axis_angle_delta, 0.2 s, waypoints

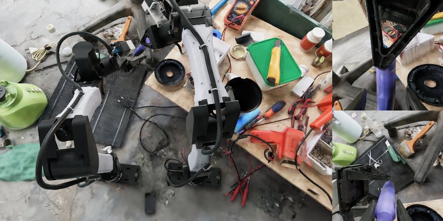R 394 28 267, 24 69 -68, 62 -65 -43, 27. L 389 58 222, 59 -80 -12, -78 -53 -34, 52. Camera -43 -43 842, 33 0 -94, 3 -100 1

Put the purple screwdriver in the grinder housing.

right position: 0.4 -2.1 0.2; rotation: -0.66 0.74 0.15 0.2; gripper: 1.9
left position: -1.7 3.3 0.1; rotation: -0.44 0.13 -0.89 0.3
